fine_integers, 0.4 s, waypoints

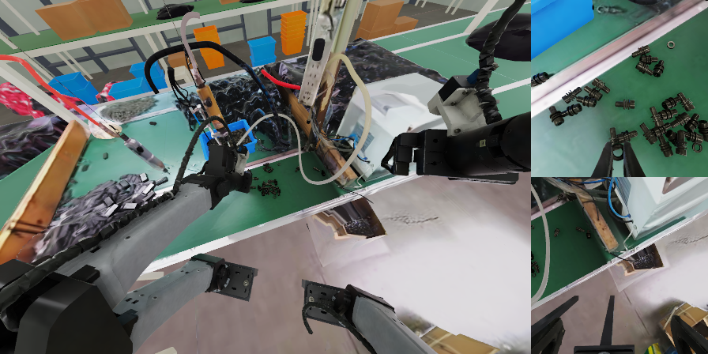R 270 -224 302, 46 -1 -89, 1 -100 2, 93. L 319 168 78, 59 -7 -80, -10 -99 2, 12. Camera 56 1 550, 50 17 -85, 19 -98 -8
26961,-22411,30208,30341,290,7443,9320,31933,16848,7757,29338,-1411,9745,1155

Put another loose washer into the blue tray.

26954,-22406,30211,30343,290,7443,9320,29296,30417,11034,28385,-1805,11686,0
